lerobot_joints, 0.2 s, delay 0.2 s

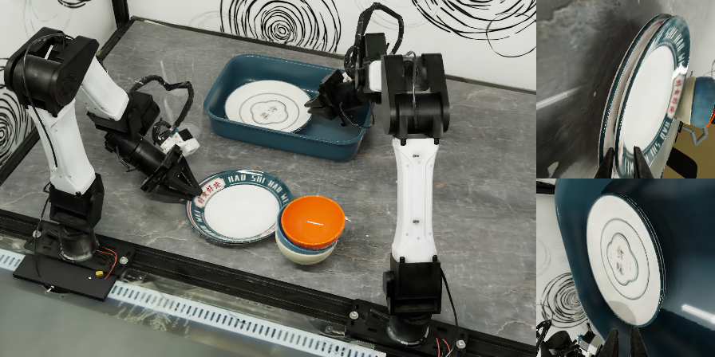R joints 21 124 86 -15 -41 50, 443 -13 90, 18 77 -61, -16 -59 -79, 9. L joints -4 87 23 -20 55 -8, 177 152 37, 0 -82 -58, 0 -58 82, 15. Camera -765 -302 1089, 68 22 -70, 31 -95 0
{"right_j1.pos": 21.0, "right_j2.pos": 124.3, "right_j3.pos": 86.5, "right_j4.pos": -15.4, "right_j5.pos": -40.8, "right_j6.pos": 49.9, "right_grip.pos": 10, "left_j1.pos": -4.2, "left_j2.pos": 86.6, "left_j3.pos": 23.3, "left_j4.pos": -20.2, "left_j5.pos": 55.5, "left_j6.pos": -7.7, "left_grip.pos": 17}

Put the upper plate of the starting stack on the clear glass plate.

{"right_j1.pos": 21.0, "right_j2.pos": 124.5, "right_j3.pos": 86.4, "right_j4.pos": -15.8, "right_j5.pos": -39.7, "right_j6.pos": 50.4, "right_grip.pos": 9, "left_j1.pos": -4.2, "left_j2.pos": 86.7, "left_j3.pos": 23.0, "left_j4.pos": -19.5, "left_j5.pos": 55.0, "left_j6.pos": -7.7, "left_grip.pos": 17}
